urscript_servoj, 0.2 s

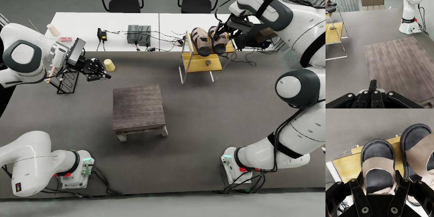R joints 1 24 7 -71 5 95 -163, 674 -403 380, 1 14 -99, 16 98 14, 69. L joints -74 -43 51 -141 -20 129 81, 389 250 398, -9 -77 -63, -99 11 0, 1. Camera -22 -8 932, 40 -3 -92, -2 -100 2
servoj([0.0153, 0.4113, 0.1230, -1.2317, 0.0903, 1.6568, -2.8441]) # right
rq_move(55) # right
servoj([-1.2864, -0.7435, 0.8951, -2.4587, -0.3535, 2.2514, 1.4216]) # left
rq_move(253) # left

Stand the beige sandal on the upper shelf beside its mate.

servoj([0.0142, 0.4156, 0.1208, -1.2300, 0.0852, 1.6425, -2.8442]) # right
rq_move(1) # right
rq_move(254) # left
